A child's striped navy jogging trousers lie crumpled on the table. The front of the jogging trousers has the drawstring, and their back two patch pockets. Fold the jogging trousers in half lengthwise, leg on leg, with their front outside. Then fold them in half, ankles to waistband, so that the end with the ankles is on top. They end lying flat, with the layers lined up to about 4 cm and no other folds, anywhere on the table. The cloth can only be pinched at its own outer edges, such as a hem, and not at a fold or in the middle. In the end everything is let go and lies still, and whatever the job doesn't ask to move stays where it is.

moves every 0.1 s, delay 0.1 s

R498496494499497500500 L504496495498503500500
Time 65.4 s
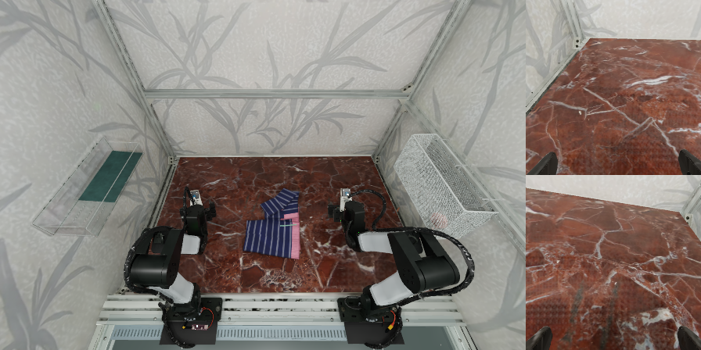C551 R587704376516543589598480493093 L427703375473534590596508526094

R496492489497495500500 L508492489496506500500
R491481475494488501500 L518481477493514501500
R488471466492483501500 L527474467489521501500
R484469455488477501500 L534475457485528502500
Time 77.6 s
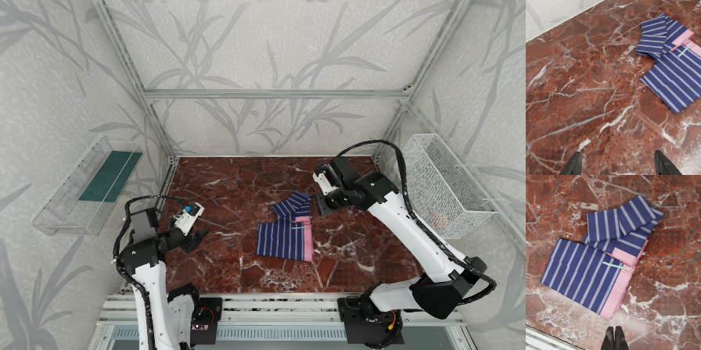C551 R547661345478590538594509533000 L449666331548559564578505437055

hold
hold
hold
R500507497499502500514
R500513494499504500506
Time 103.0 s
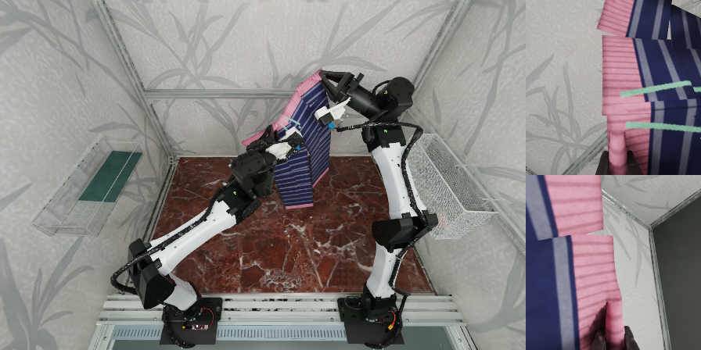C551 R538572397417466545499420440012 L507600375520479596569572501012

R500494502495495506511 L500497500
R512496500496500503515 L500495500
R522498502497503501508 L500493500
R540501506497508501506 L500490500
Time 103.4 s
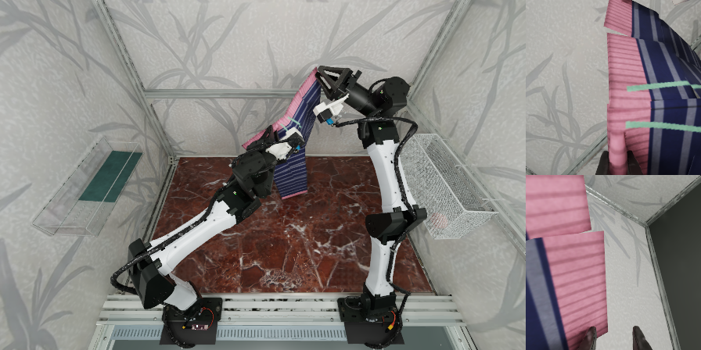C551 R539571399417464544504419442030 L507601375520480596568573501012

R554501507497511501500 L499487499
R556502491493512504500 L497484497
R551502474489511506500 L496483496502502499490
R535513450476509512500 L492481493503504498490
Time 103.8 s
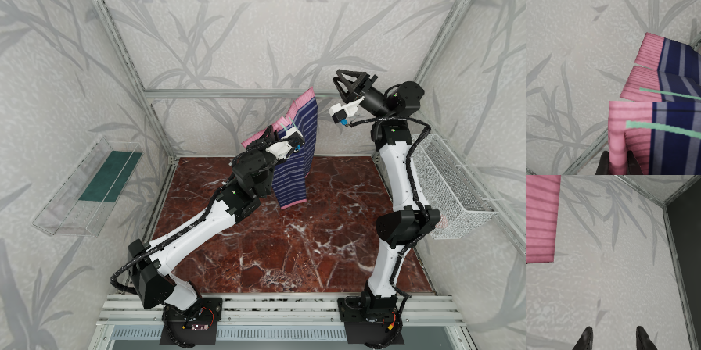C551 R557579403424470558497413452031 L507601375521482596567574500012

R525518435468508518500 L488476489504506498490
R518530427460509523500 L483473484505509497490
R518540429455511526500 L482475481505512497490
R519553436450514528500 L482483480504514498490
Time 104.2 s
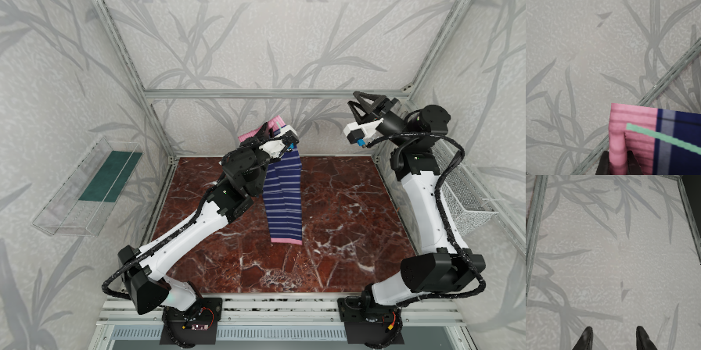C551 R562585378434478571510403479031 L501594372526477594568573499012

R521564443446516529500 L485489480503516500490
R520573446445518529500 L485493478503519501490
R520579446444520529500 L484492475504521502490
R520583444445522528500 L481491471504524502490
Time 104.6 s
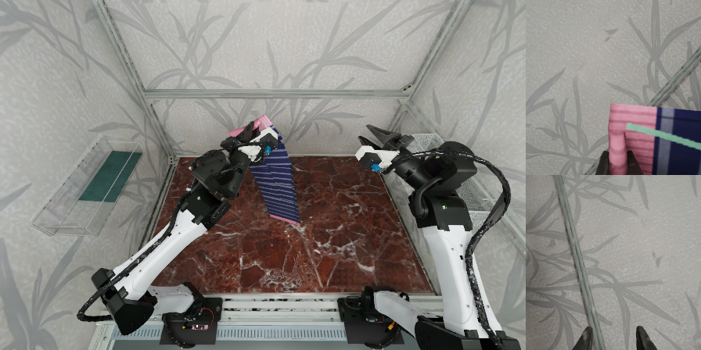C551 R566597355448495585535408516031 L492591366538474589567574492012

R522585441446525527500 L480489467505526502490
R523589446449523525500 L480490464505528503490
R524592451452522523500 L482492463504529504490
R524598466455516522500 L484494463503529505490
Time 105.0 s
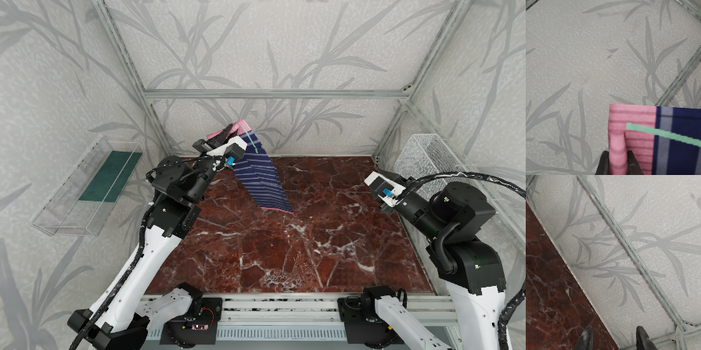C551 R571614335462519591561431540031 L479586356554469578564575486012

R522601477458510521500 L485496464503530505490
R517598482462503523500 L487498466502529505490
R504591481467495527500 L488496467502527505490
R491581479472488529506 L491494468502525505490
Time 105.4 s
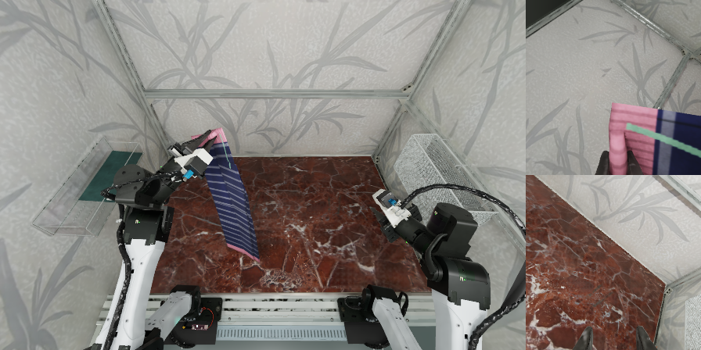C551 R584644331474546585581462546031 L469584348570469564557579476012

R486574478476486530506 L491493468503523505490
R483556481481487526500 L491494473502519504490
R483542483485489522500 L490495478501516504490
R481521486492491516500 L491497484500513503490
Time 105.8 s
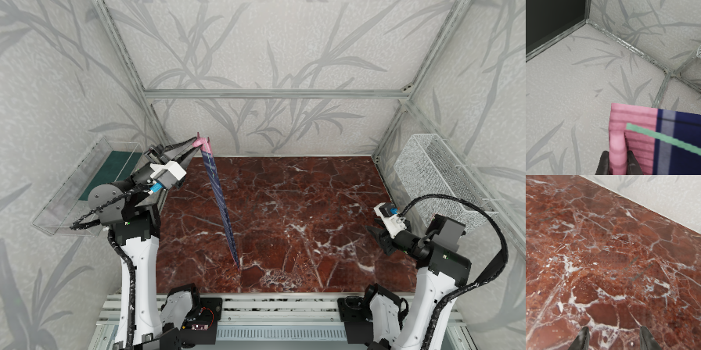C551 R585664328459556572583491555036 L464580337582470549547584472012

R482509488496493512500 L491499490498511501490
R484504490497495510500 L493499492497508500490
R486504490496496510500 L494497493498506498490
R487504491496497510500 L496495497498504497490
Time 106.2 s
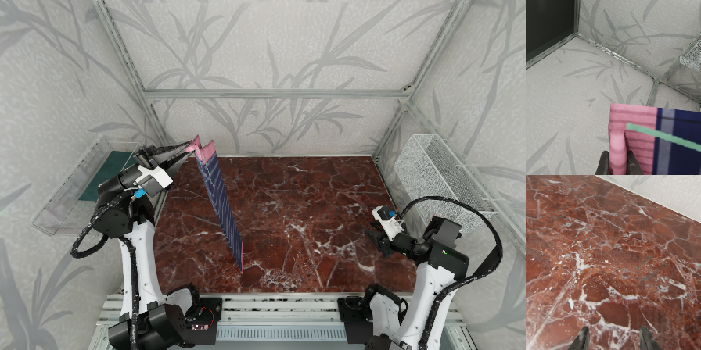C551 R584665328455555570581492558036 L461582335587475543540586469012

R487504491496497510500 L498492498498503496490
R489504492496498509500 L497492502497502495490
R492503494496499506500 L494492507496501494490
R495502496497500504500 L493493510495501493490
